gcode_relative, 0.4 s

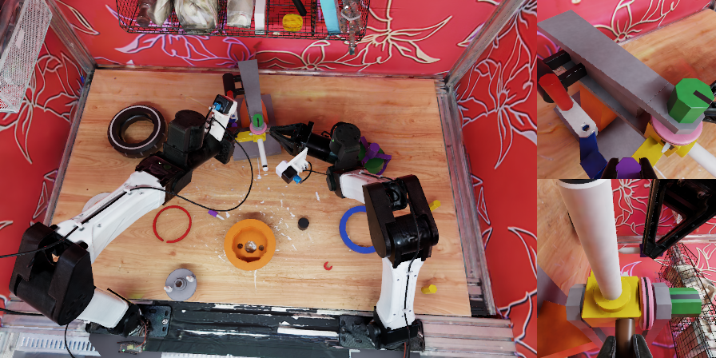R 456 -28 147, 32 95 0, 2 -1 100, 14. L 442 73 177, 73 -46 -50, -53 -85 0, 13. Camera 24 -38 890, 38 2 -93, 5 -100 -1

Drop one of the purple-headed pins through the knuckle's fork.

T1 G91 G1 X0.0 Y0.0 Z0.0 A0.0 B0.0 C0.0 S10.6
T2 G91 G1 X-0.1 Y0.4 Z0.6 A0.0 B0.0 C0.0 S0.0
